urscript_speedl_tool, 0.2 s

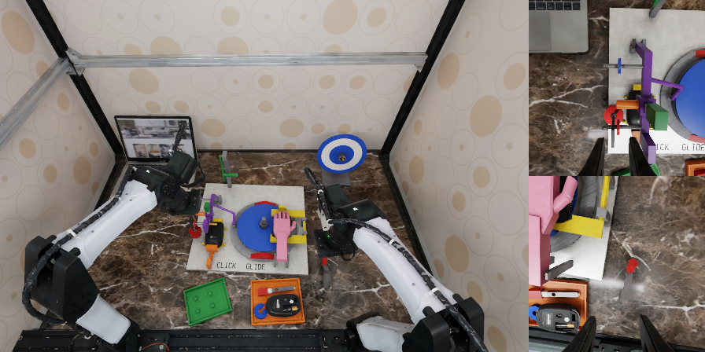R 176 730 349, -5 99 16, 99 3 13, 42. L -224 707 472, 3 94 34, 100 -2 -4, 23. Camera 879, 0 76 65, 100 0 0

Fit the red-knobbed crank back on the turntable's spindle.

speedl(in_tool([-0.050, 0.025, 0.117, -0.09, -0.42, 0.33]), a=5) # right
rq_move(141) # right
speedl(in_tool([-0.073, -0.059, -0.048, -0.31, 0.47, 0.59]), a=5) # left
rq_move(189) # left
